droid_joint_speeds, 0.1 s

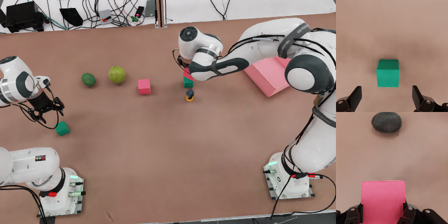R joints 26 25 16 -110 -29 135 99, 509 -130 131, 22 -13 -97, -60 -80 -3, 57. L joints 5 -12 4 -160 -3 131 -12, 295 567 106, -25 -10 -96, 41 -91 -1, 83. Camera -216 18 1115, 45 -1 -89, -7 -100 -2

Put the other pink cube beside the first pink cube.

[0.25, 0.09, 0.20, 0.22, -0.03, -0.14, -0.17, 0.82, -0.01, 0.01, 0.00, 0.01, -0.02, -0.01, -0.02, 0.06]
